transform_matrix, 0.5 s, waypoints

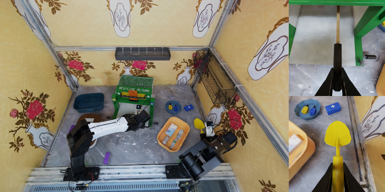R 202 -479 69, 67 0 -74, -3 -100 -3, 23. L 304 -38 98, 58 -8 -81, -14 -99 0, 18. Camera -130 -64 895, 64 -2 -77, -2 -100 1
right matrix: 0.744 -0.028 0.667 0.202 -0.040 -0.999 0.002 -0.479 0.667 -0.028 -0.745 0.069; gripper: 0.023
left matrix: 0.801 -0.136 0.584 0.304 -0.112 -0.991 -0.078 -0.038 0.589 -0.003 -0.808 0.098; gripper: 0.018

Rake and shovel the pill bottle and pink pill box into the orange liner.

right matrix: 0.745 -0.028 0.667 0.202 -0.040 -0.999 0.003 -0.479 0.666 -0.029 -0.745 0.069; gripper: 0.000
left matrix: 0.806 -0.155 0.571 0.318 -0.140 -0.988 -0.070 -0.037 0.575 -0.023 -0.818 0.079; gripper: 0.000
